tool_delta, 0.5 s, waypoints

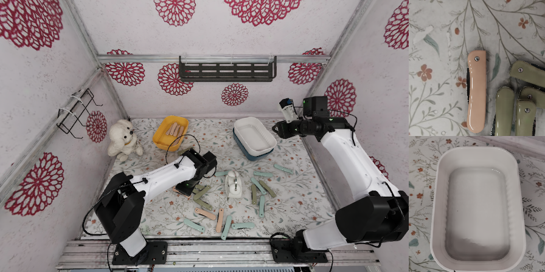R 323 521 484, -25 71 65, 93 0 36, 35. L -87 693 291, -31 94 14, 41 0 91, 37. Camera 792, 0 77 64, 100 -1 0

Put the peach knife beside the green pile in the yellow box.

R500499500501499500501 L510504584498499501507
